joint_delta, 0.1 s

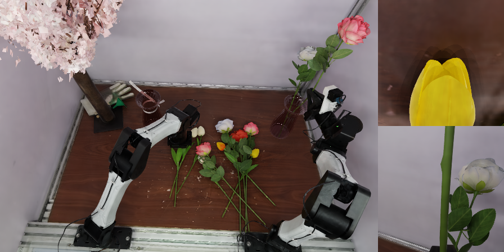R joints -27 93 56 47 -44 1, 461 -415 331, 95 28 11, 26 -96 11, 2. L joints -34 136 108 -60 -2 -36, 388 51 14, 5 0 -100, 4 -100 0, 11. Camera -91 4 959, 53 1 -85, 4 -100 1

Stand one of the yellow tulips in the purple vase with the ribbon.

R511547558385472442498 L501502497495501502489
